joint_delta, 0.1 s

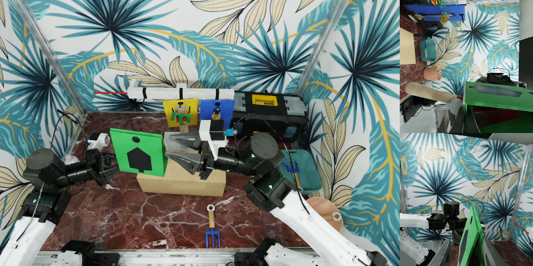R joints 43 59 67 7 -39 5, 165 -13 503, 12 97 21, 99 -14 6, 40. L joints -6 43 44 1 65 -88, 205 128 377, 32 -95 1, -5 -1 100, 4. Camera -108 -64 896, 62 -2 -78, 0 -100 2

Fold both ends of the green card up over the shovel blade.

R481483483482487503499 L497497499499501502496
